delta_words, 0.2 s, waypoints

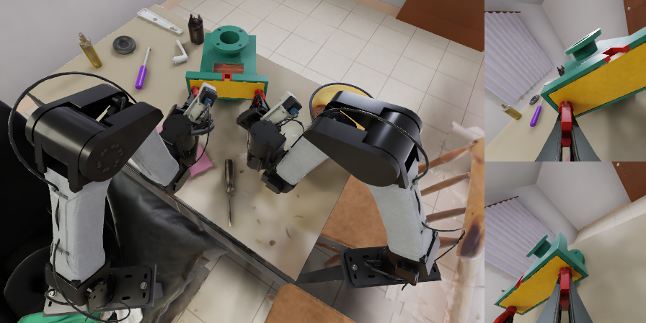R 65 506 450, 3 -1 100, 72 69 -2, 10. L -108 509 457, 3 2 100, 85 53 -3, 10. Camera 605, 4 89 46, 100 -4 0

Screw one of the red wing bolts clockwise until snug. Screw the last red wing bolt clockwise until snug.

R left 2 tipaway 1 ccw 1 tipleft 35 close 10 L right 2 up 2 near 1 tipaway 1 tipleft 35 close 10
